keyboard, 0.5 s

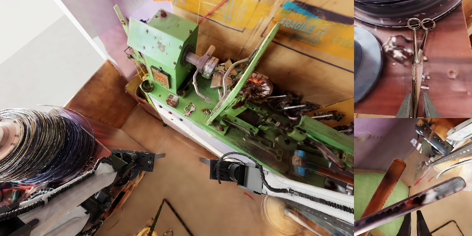R 700 501 -182, 37 93 6, 17 -1 -99, 8. L -412 635 -127, -57 75 34, 55 4 84, 17. Camera 666, -5 96 29, 100 5 0

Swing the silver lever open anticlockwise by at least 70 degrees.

R> f1 x1 L> f15 x6
